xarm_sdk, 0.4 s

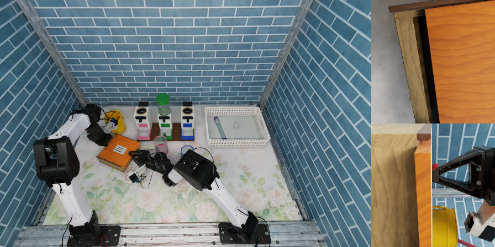R 340 199 69, 40 92 2, -2 -1 100, 37. L 398 343 76, 9 -3 -100, -49 -87 -2, 0. Camera -120 -62 867, 64 -1 -77, -1 -100 0
right.set_servo_cartesian([339.9, 199.1, 68.7, 88.8, 0.9, 156.3])
right.set_gripper_position(338)
left.set_servo_cartesian([397.6, 342.7, 76.2, -179.0, -5.1, -29.5])
left.set_gripper_position(0)

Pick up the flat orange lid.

right.set_servo_cartesian([341.3, 198.7, 63.3, 90.0, 0.2, 155.9])
right.set_gripper_position(331)
left.set_servo_cartesian([392.0, 325.4, 74.4, -179.3, -4.3, -31.8])
